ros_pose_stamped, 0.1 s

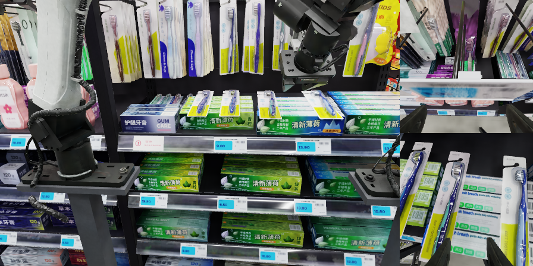R 234 -126 113, 67 11 -73, 14 -99 -2, 42. L 190 478 306, 83 2 -55, 1 -100 -2, 94. Camera -427 1 281, 91 14 -40, 13 -99 -5
right_pose: {position: {x: 0.2341, y: -0.1263, z: 0.1135}, orientation: {x: -0.928, y: -0.063, z: -0.365, w: 0.037}}
right_gripper: {position: 0.0417}
left_pose: {position: {x: 0.1902, y: 0.4782, z: 0.3064}, orientation: {x: -0.881, y: -0.002, z: -0.473, w: 0.011}}
left_gripper: {position: 0.0940}

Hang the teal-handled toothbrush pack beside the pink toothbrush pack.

right_pose: {position: {x: 0.2497, y: -0.1074, z: 0.1141}, orientation: {x: -0.924, y: -0.013, z: -0.381, w: 0.010}}
right_gripper: {position: 0.0416}
left_pose: {position: {x: 0.1902, y: 0.4781, z: 0.3066}, orientation: {x: -0.881, y: -0.002, z: -0.473, w: 0.011}}
